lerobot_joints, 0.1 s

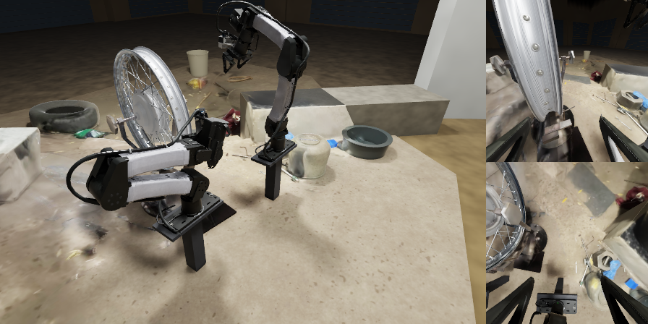R joints -12 77 98 -84 -6 -12, 275 -289 557, 48 2 -88, 4 -100 0, 92. L joints -98 22 9 -10 -67 -20, 133 76 420, 87 -48 -14, -49 -87 0, 92. Camera -580 714 904, 53 -66 -53, -78 -62 0
{"right_j1.pos": -12.1, "right_j2.pos": 76.9, "right_j3.pos": 98.1, "right_j4.pos": -83.8, "right_j5.pos": -5.9, "right_j6.pos": -12.0, "right_grip.pos": 100, "left_j1.pos": -98.1, "left_j2.pos": 21.7, "left_j3.pos": 9.2, "left_j4.pos": -9.7, "left_j5.pos": -67.0, "left_j6.pos": -20.3, "left_grip.pos": 100}

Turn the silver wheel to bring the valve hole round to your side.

{"right_j1.pos": -12.1, "right_j2.pos": 76.9, "right_j3.pos": 98.1, "right_j4.pos": -83.8, "right_j5.pos": -5.9, "right_j6.pos": -12.0, "right_grip.pos": 100, "left_j1.pos": -90.0, "left_j2.pos": 35.6, "left_j3.pos": 9.2, "left_j4.pos": -4.4, "left_j5.pos": -68.3, "left_j6.pos": -30.0, "left_grip.pos": 100}
